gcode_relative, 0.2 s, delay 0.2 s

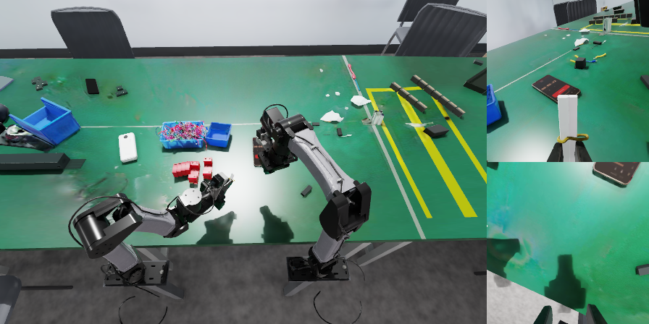R 287 -150 207, 6 16 -99, 41 -90 -12, 29. L 276 -7 139, 70 -69 -18, -71 -69 -13, 11. Camera -164 -46 989, 52 -2 -85, -3 -100 0

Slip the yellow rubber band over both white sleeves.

T1 G91 G1 X-0.7 Y-4.4 Z0.5 A0.1 B0.1 C-0.8 S30.4
T2 G91 G1 X-3.4 Y3.6 Z-7.4 A6.0 B11.8 C3.5 S8.4
